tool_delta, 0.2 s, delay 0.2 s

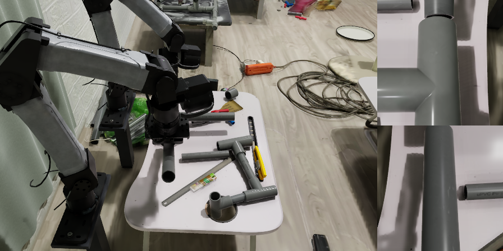R -51 543 590, -2 94 34, 100 0 5, 27. L -61 589 796, 2 71 -71, -100 -1 -3, 32. Camera 653, 0 64 77, 100 0 0

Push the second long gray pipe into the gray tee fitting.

R511501512502501502473 L500500500500500500468
